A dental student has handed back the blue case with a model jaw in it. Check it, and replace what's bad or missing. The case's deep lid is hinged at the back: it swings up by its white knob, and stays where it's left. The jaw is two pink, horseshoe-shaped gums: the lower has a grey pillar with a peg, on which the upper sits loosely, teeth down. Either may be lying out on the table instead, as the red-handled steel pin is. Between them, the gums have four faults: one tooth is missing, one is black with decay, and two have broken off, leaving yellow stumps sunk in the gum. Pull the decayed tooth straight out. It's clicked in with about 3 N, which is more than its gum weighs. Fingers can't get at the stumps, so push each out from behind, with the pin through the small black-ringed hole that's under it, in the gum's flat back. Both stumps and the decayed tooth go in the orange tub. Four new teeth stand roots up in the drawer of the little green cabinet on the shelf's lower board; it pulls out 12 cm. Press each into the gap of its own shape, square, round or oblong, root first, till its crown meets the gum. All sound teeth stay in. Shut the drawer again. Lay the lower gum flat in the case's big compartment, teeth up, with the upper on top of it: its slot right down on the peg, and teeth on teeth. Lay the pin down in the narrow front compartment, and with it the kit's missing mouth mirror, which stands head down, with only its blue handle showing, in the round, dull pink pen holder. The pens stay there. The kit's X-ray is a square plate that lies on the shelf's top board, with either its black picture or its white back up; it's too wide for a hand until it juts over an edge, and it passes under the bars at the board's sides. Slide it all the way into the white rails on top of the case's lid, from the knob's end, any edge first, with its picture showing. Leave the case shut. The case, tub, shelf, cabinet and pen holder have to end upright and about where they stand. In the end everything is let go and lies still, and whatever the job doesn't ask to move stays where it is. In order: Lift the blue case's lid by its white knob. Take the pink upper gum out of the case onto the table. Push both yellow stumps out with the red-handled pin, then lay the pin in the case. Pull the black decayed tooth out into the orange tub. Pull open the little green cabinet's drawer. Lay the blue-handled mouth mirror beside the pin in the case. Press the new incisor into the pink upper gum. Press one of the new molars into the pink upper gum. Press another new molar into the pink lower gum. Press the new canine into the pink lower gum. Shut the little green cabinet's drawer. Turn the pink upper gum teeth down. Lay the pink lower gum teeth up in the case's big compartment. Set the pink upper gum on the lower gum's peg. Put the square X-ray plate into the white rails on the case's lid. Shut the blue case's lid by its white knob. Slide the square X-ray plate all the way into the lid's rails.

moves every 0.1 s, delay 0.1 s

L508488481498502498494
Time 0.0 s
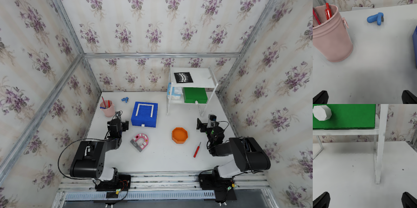C550 R589691375499519598600506500094 L435700376479547586598514516094

L517476461496504496494
L528467447494506494490
L534471442490506492493
L541494444482507492486
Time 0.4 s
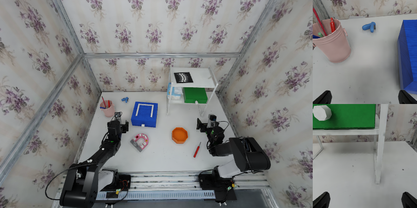C550 R589691375499519598600506500094 L444685365488544589599509509082

L545506447476506493489
L551516465476505495484
L553522480477503496489
L546528500482500497488
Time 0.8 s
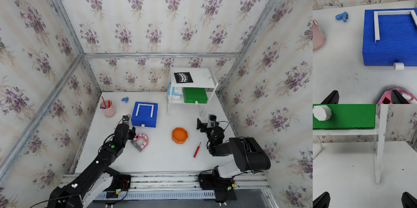C550 R589691375499519598600506500094 L464685353504560580600502493061

L540531514485498498493
L532525523492498498492
L531513531498498496495
L523499526503498495500
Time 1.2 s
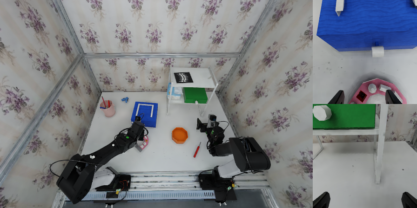C550 R589691375499519598600506500094 L475700357502575566600505491050

L515492518505499495500
L508488510505499495500
L505488507504499496500
L504490506503499497500
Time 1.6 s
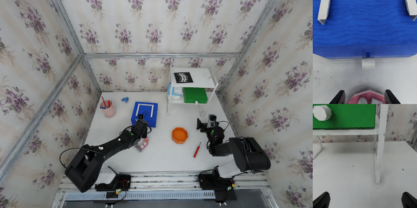C550 R589691375499519598600506500094 L478701360503574567600503492050

L504490505503499497500
L504491505503499497500
L502493503502499498500
L501496502
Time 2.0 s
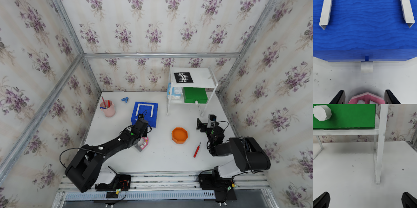C550 R589691375499519598600506500094 L479699361504573568600501493050

L501497501
hold
hold
hold
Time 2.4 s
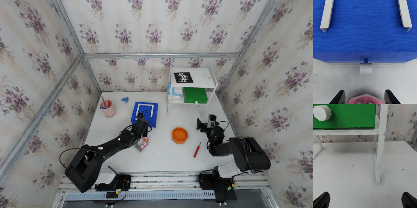C550 R589691375499519598600506500094 L479698361505573569600500493050

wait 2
L501509510
L503518520
L504524525
L503527525
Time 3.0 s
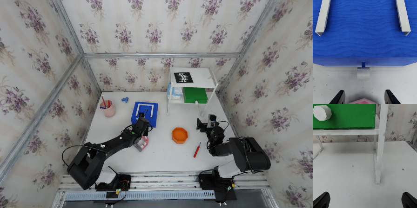C550 R589691375499519598600506500094 L480703366504573568600500494050

L502519520
L503512516
L502507511
L501506506
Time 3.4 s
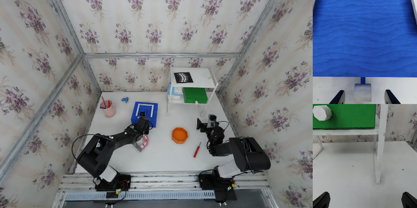C550 R589691375499519598600506500094 L481706370505572569600500494050

L500506503
L499508502
L498508501498502501494
L498508501498502501494
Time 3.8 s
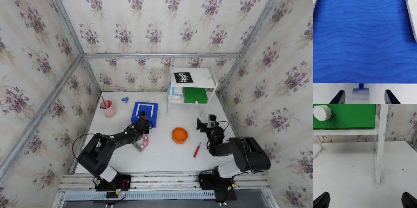C550 R589691375499519598600506500094 L482706371505571570600499493047

L498507500498501501488
L500505499499501501488
L500503499500500501488
L500502499500500501488
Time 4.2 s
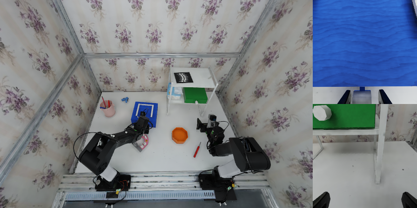C550 R589691375499519598600506500094 L481707371505572569600500492029

L500501499500500500488
L500502499500500500488
L501501498500501500488
L502501498500501500489
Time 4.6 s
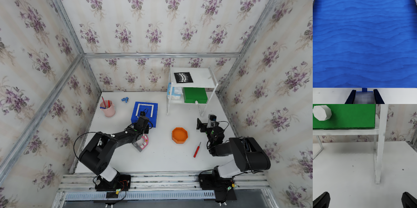C550 R589691375499519598600506500094 L480707371504572569600501493021

L501501499500501500494
L500501499499500500494
L500491500500500499494
L500482500501500499504
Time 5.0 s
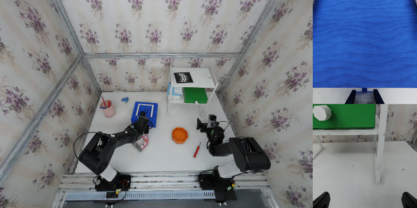C550 R589691375499519598600506500094 L480707371504572569600501493021

L500471502502500499500
L501460504503501499500
L501451508504501499500
L501447511505501499500
L502445516506501499500
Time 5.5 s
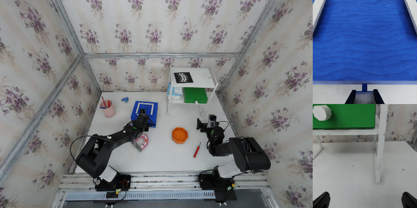C550 R589691375499519598600506500094 L481697374504571570600501493021

L502443521507501499500
L503441527508501499500
L503438532509501499500
L504440538510501499500
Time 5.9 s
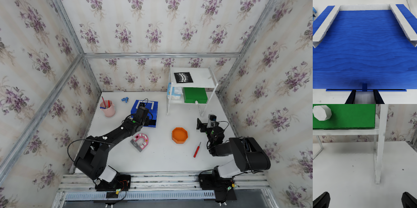C550 R589691375499519598600506500094 L481683381504567574600501493021

L504449539508501499500
L504457539507501499500
L504461540506501499500
L504467542506501499500
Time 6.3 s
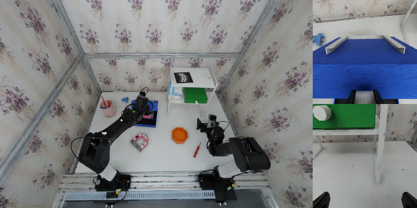C550 R589691375499519598600506500094 L482672392505563577600501493021

L505470543506501499500
L504479531504501499500
L504483531504501499500
L504485534504501499500
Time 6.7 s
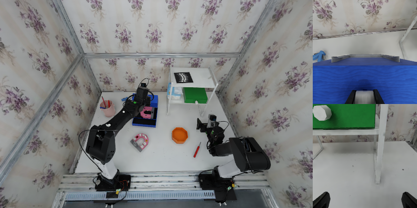C550 R589691375499519598600506500094 L483666404505559580600501493021

L504486529503501499500
L504489532503501499500
L504491533503501499500
L505493538504501499500
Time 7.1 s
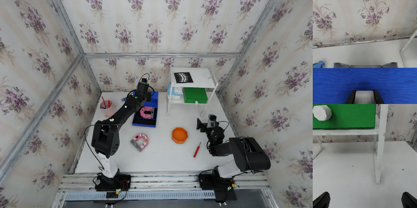C550 R589691375499519598600506500094 L485663416505556583600500493021

L505495537504501499500
L505498532503501499500
L505500529503501499500
L505502526
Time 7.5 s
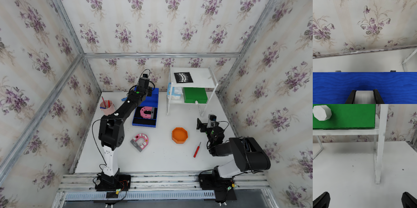C550 R589691375499519598600506500094 L485663426505554584600500493021

L504503524
L504502516
L503501508
L502500502500501499526
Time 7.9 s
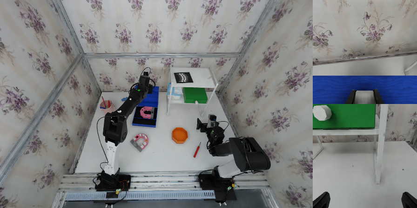C550 R589691375499519598600506500094 L486664431506552585600500493025

L502500501500501499526
L502500501500501500516
hold
hold
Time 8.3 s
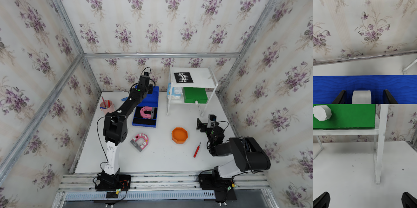C550 R589691375499519598600506500094 L487664431507553585600500492046

hold
L498495495
L498493491
L498492488
L497490486
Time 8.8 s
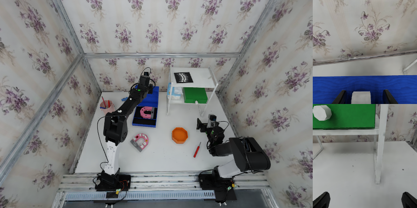C550 R589691375499519598600506500094 L487666431507554584600500492046

L496484484
L495480483
L495480483
L496481484
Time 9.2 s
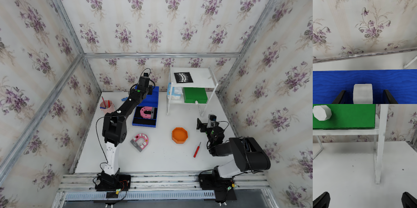C550 R589691375499519598600506500094 L486664429507553584600500492046

L497484486
L497486488
L497488490
L497489491
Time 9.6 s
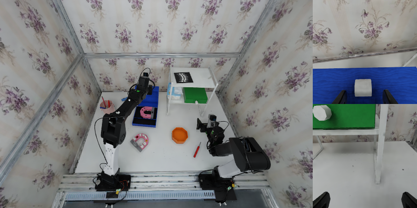C550 R589691375499519598600506500094 L486663428507553584600500491046

L497489491
L496489491
L497489492
L497492495
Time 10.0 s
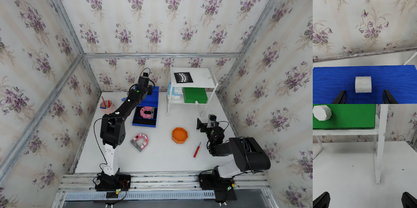C550 R589691375499519598600506500094 L486660426507552585600500491046

L498498498
L499504500
L500506500
L500505500
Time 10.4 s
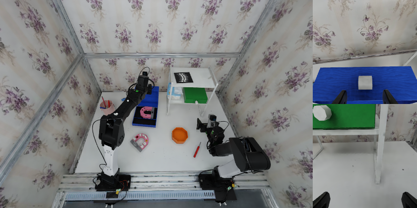C550 R589691375499519598600506500094 L485659425507552585600500492046

L500505501
L500504501
L500503501
L500503501
L501503501
L501503501
L507488486491500500500
L514473471484501500500
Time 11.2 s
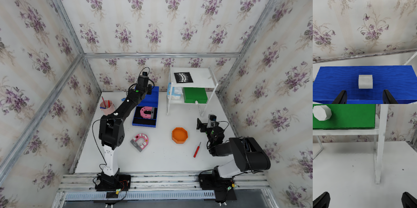C550 R589691375499519598600506500094 L485660424506554584600500492046

L520488459478501500500
L521517450474500501500
L514566450470499504500
L508584455472499505500
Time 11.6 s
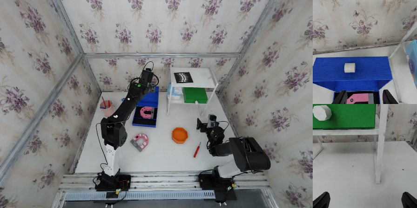C550 R589691375499519598600506500094 L494661411508571570600498490046

L504583464478498504500
L505566472486498502500
L507545483494498499500
L508535491498498498500
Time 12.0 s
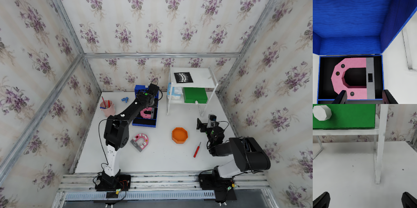C550 R589691375499519598600506500094 L494687400502585553600503492046

L508530495500499497500
L509529497501499497500
L507519500502499497500
L506507503502499497500
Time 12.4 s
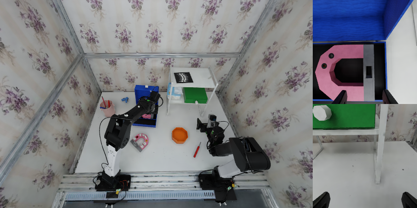C550 R589691375499519598600506500094 L495698397501587550600503493046

L505498506503500498500
L503498505
L503499504
L502499503
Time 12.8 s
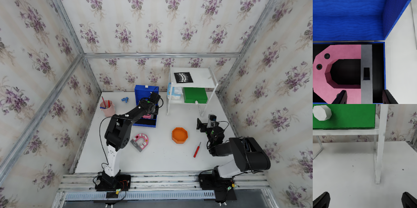C550 R589691375499519598600506500094 L496698398502586552600501493046

L502500502
L501500502
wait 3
L502509503
L502517504501500499500
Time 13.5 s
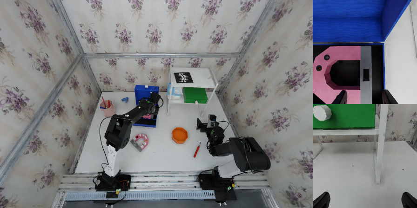C550 R589691375499519598600506500094 L497699399503585552600501493046

L502523505
L500525504
L499523503
L499516501
